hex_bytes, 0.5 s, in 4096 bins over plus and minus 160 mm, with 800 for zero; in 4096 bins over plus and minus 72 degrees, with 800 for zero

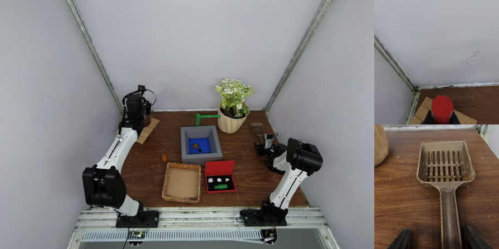R 493 860 555, -2 41 91, 100 2 1, 63. L -249 526 617, -16 25 95, 96 27 9, 17. Camera 873, -1 76 65, 100 1 0

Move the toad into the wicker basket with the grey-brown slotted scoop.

80880B80D7FC8077F9532800800800800800800FFF
